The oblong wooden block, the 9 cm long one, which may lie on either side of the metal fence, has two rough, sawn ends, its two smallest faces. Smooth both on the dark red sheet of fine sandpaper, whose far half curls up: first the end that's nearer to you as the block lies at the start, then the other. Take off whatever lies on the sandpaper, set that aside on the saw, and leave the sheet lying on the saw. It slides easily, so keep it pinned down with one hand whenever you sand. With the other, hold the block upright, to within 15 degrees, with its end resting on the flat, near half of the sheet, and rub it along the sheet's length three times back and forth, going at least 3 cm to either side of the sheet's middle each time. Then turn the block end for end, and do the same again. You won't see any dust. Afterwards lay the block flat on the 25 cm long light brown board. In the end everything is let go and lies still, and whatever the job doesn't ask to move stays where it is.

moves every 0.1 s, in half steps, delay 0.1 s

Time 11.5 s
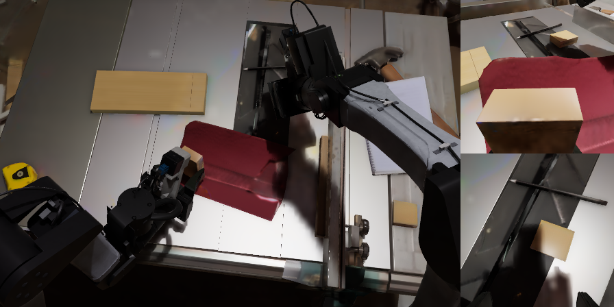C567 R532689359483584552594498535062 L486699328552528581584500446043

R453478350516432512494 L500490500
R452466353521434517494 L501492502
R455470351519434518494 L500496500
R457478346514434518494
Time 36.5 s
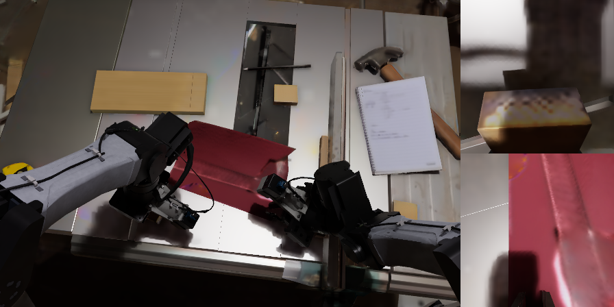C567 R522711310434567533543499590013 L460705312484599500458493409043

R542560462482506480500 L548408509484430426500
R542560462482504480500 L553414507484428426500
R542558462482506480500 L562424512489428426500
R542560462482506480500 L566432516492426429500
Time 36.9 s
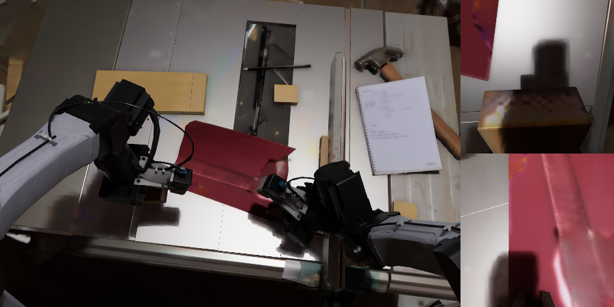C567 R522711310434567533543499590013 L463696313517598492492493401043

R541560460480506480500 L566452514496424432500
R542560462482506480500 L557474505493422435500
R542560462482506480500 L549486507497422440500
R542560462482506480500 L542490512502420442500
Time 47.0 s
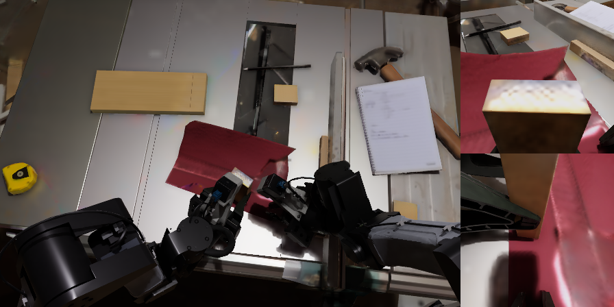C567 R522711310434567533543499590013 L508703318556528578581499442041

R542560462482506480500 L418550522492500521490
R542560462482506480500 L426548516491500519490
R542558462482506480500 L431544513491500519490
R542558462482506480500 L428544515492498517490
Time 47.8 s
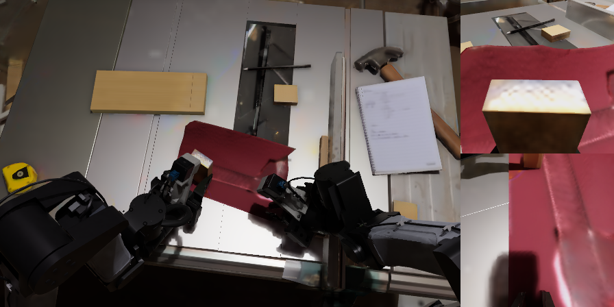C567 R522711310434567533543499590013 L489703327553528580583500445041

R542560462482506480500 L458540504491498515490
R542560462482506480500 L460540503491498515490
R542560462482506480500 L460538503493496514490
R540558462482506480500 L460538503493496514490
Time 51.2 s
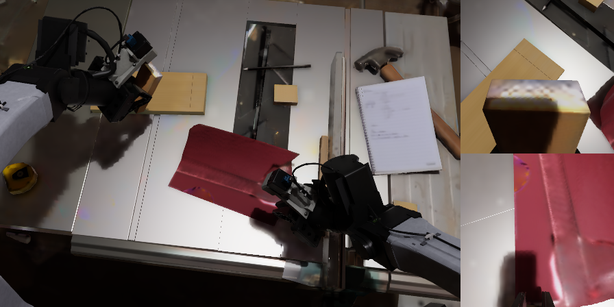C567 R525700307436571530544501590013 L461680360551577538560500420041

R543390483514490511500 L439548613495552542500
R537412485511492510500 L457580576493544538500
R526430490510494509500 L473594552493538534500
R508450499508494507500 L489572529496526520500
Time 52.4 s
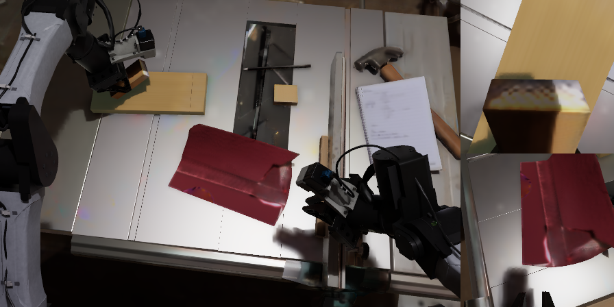C567 R535684303434568531543500590013 L448700376533594509533498406041

L511500504
L509502500
L508502499
L506502499
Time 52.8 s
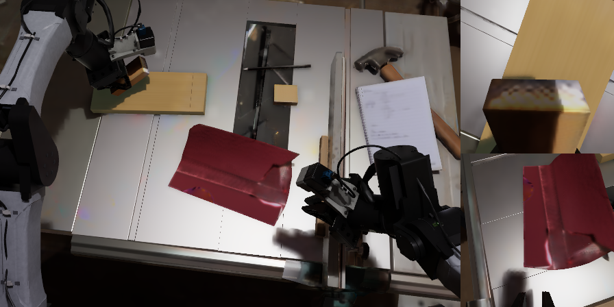C567 R534683303433567531542500591013 L449699377534593511533499406041

L504500500
hold
hold
hold
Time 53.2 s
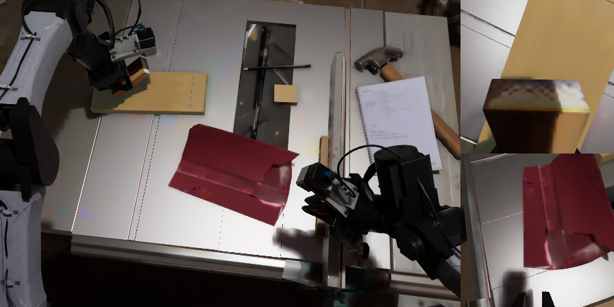C567 R534683303433567531542500591013 L449700377535593510533498406041

L502502495500500500509
L500508491497500499500
L501516482
L501520478
L502516475
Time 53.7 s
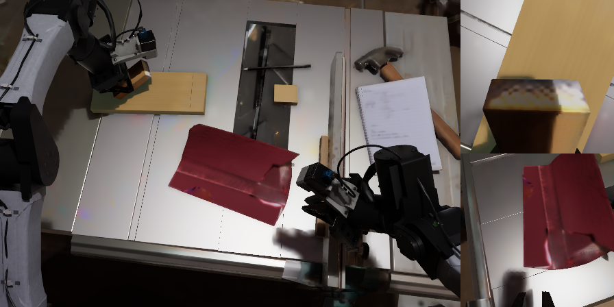C567 R534683303433567531542500591013 L450703376536593509533497405042

L498506477
L501508482
L505514487
L508520488
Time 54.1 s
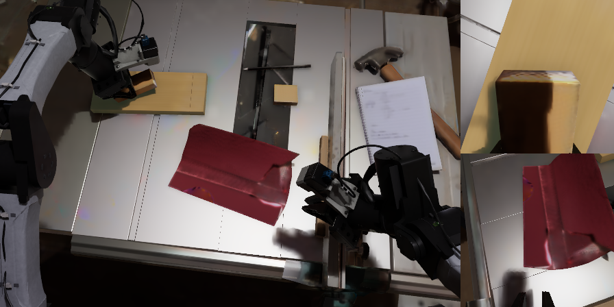C567 R534683303433567531542500591013 L450705375537593510532498405042

L509526490499498503500
L507524490
L503520488
L501516488
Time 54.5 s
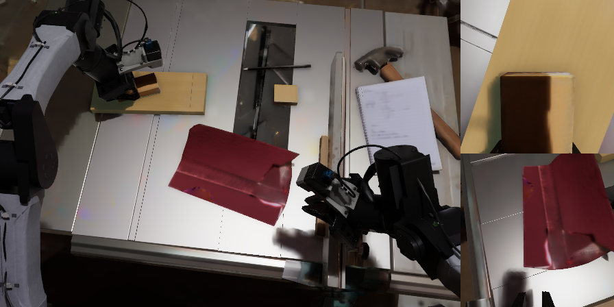C567 R534683303433567531542500591013 L452708375537592511532499405042

L501516487495498504500
L501516487495498504533
L501516487495498504533
L498516486495498504516
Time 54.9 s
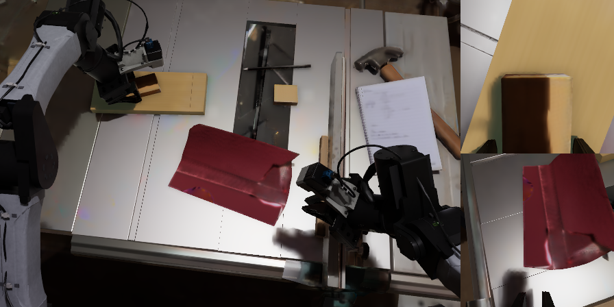C567 R534683303433567531542500591013 L452708376537592512531499405058

L494516487495496504500
L494516487494496505500
L494516487494496505500
L493500490498496505500
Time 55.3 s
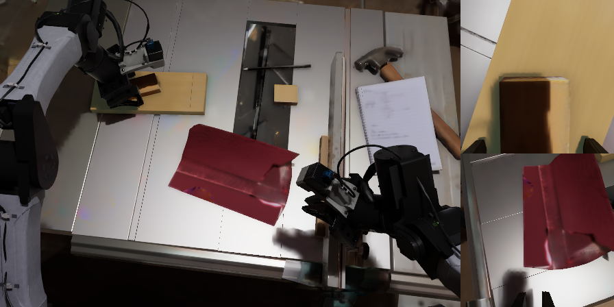C567 R534683303433567531542500591013 L453708376537592512531500405073

L495484494502496504500
L495454498508498503500
L496424502514498502500
L495402494517498503500
L493386484519498503500
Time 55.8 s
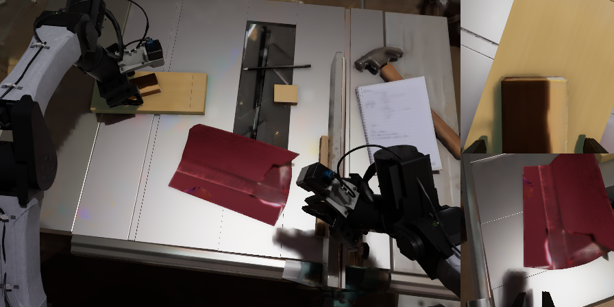C567 R534683303433567531542500591013 L453705376538592514531502405074

L489406457511498504500
L488434433502496504500
L486470414491496504500
L484492406485498507500
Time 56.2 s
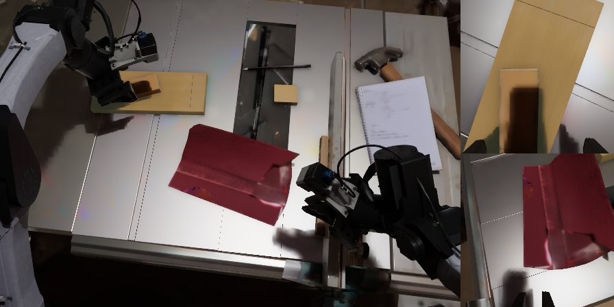C567 R534683303433567531542500591013 L452693368538591516531504405074

L486494425489498505500
L488490444494498505500
L491482469
L493478485
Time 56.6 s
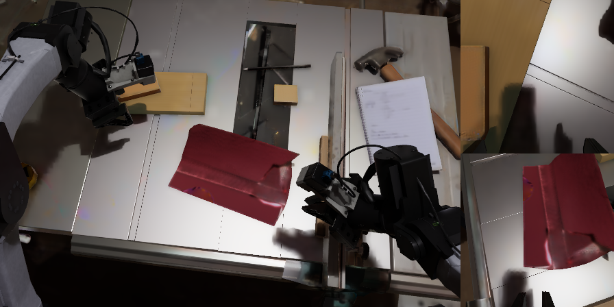C567 R534683303433567531542500591013 L451695357537593508531496405074

L492478493504498505500
L492480493504498505500
L492480493504498505500
L492480493
L494480496
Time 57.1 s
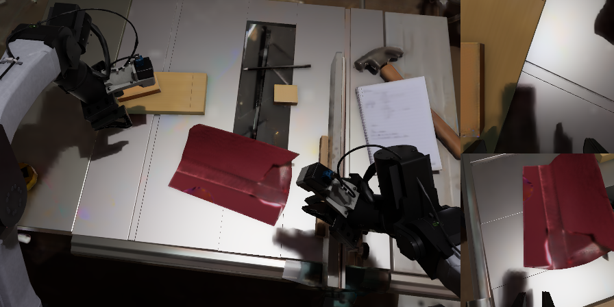C567 R534683303433567531542500591013 L451694356536593509532497405074

L497490497
hold
L499504498
hold
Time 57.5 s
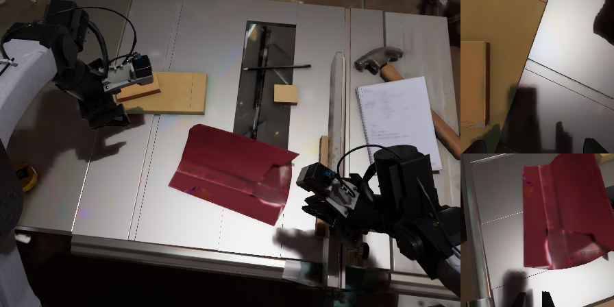C567 R534683303433567531542500591013 L450692355535593511532499405074

hold
hold
hold
hold
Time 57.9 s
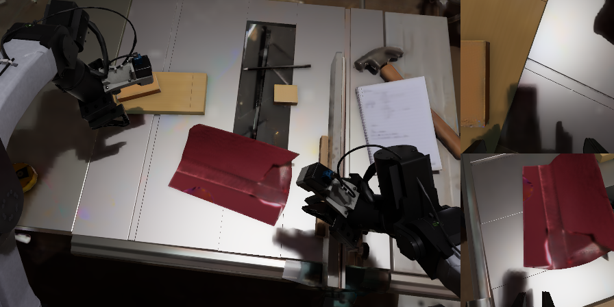C567 R534683303433567531542500591013 L450692355535593511532499405074

hold
hold
hold
hold
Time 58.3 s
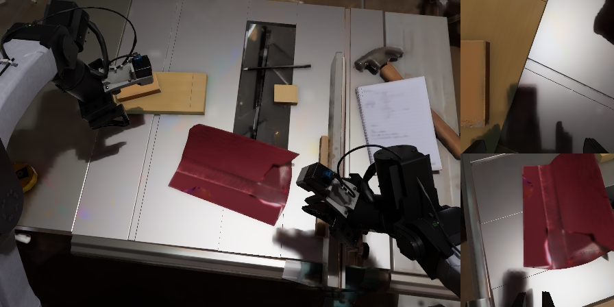C567 R534683303433567531542500591013 L450692355535593511532499405074

hold
hold
hold
hold
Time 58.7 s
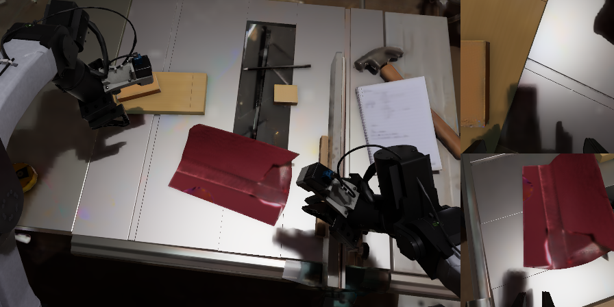C567 R534683303433567531542500591013 L450692355535593511532499405074

done
